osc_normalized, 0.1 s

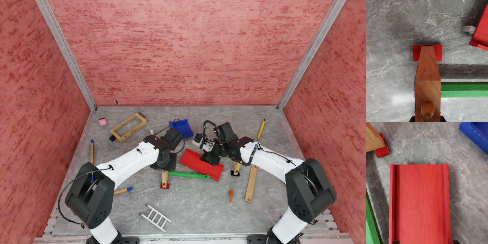R 345 -58 107, 30 51 -80, 89 -45 5, 43. L 295 114 100, 23 -3 -97, -11 -99 0, 16. Camera -101 51 885, 63 -2 -77, -1 -100 1

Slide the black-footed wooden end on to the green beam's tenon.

[0.000, 0.000, 0.000, 0.000, 0.000, 0.000, 0.09, 0.000, 0.000, 0.000, 0.000, 0.000, 0.000, 1.00]
